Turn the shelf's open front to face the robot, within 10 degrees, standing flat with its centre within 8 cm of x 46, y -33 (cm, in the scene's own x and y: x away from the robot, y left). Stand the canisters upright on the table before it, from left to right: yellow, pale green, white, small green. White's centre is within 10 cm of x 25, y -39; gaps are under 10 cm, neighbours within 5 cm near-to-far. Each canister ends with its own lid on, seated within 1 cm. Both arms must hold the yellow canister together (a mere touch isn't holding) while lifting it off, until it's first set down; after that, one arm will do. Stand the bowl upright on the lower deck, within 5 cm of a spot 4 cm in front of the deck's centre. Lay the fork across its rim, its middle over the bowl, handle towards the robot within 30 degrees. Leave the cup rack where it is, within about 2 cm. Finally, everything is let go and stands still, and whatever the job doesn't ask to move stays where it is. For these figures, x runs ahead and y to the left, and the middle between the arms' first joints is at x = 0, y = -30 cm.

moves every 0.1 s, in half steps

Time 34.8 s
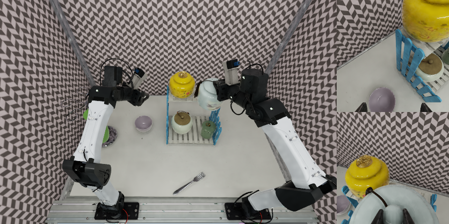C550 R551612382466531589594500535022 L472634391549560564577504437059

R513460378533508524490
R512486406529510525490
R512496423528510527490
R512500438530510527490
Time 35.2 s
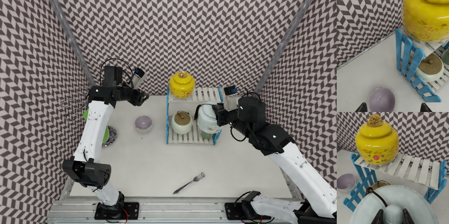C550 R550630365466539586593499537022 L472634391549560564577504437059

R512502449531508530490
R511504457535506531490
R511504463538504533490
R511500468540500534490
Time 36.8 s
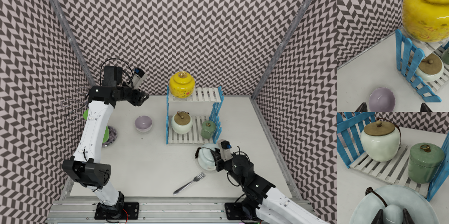C550 R557688346460538584591500543022 L472634391549560564577504437059

R503506499502500501490
R503506499
R503506499
R503504499
R503504499
R503504499
R503504499
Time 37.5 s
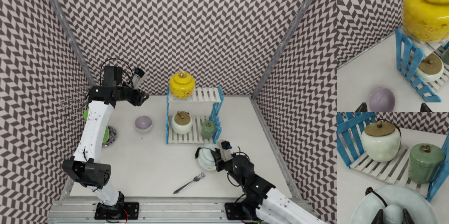C550 R557688346460536584590500543022 L472634391549560564577504437059

hold
hold
hold
R500500500502502501528
R500500500502502501528
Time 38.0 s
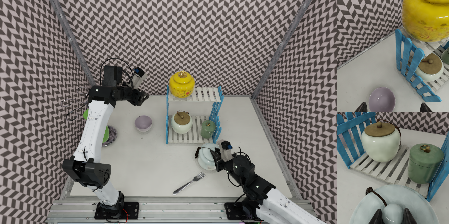C550 R557688346460536584590501543037 L472634391549560564577504437059

R500500500500500500524
hold
hold
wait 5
R516514483491504494512 L532482506514526486530
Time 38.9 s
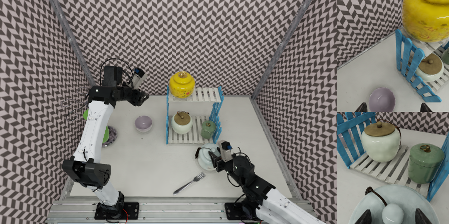C550 R558688346460536584590500543052 L472633391550559563577504436066

R533530466482506486512 L563462510528552473530
R533510446486500486506 L592468535534574460515
R525486434493492486500 L607478556536586454500
R500434463510476480500 L605514571526576457500
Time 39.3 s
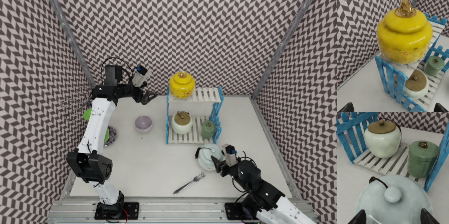C550 R560684339458536583589498545061 L483632397576541550555500417088

R486396498525464471500 L595532569518562462500
R477384551533460457500 L572530540511540474500
R464384583537454450500 L557528519505522487500
R454394602537448446500 L536508506505512493500
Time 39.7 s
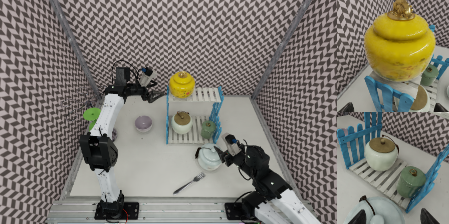C550 R561669349456537582580476554061 L492638404587531538540498409088

R452392608540444445500 L519498506504506495500
R454384609543440446500 L510496508503504497500
R456382607545440447500 L509500506
R461386612548440446500 L511502505
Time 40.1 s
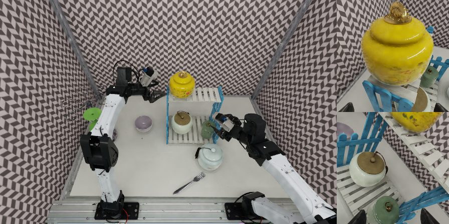C550 R556652370448537577555446564061 L493638405588530538540499408088

R463398612549440444500 L511502505
R466416620550444440500 L511502505
R468428625553448439500 L509502504
R465452618546460450500 L509502504
